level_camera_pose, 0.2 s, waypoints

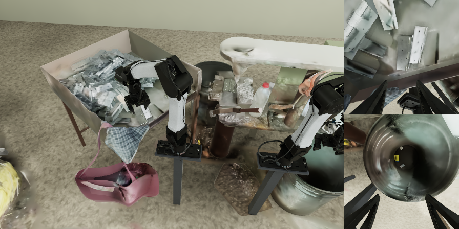R 718 912 641, 3 99 14, 97 1 -25, 94. L -161 822 821, 2 100 7, 90 -5 44, 60. Camera 909, 0 72 69, 100 0 0
R679728410503599514597501475094 L460706455502600507590495544060

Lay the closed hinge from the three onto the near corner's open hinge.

L460705456503600508590494543060
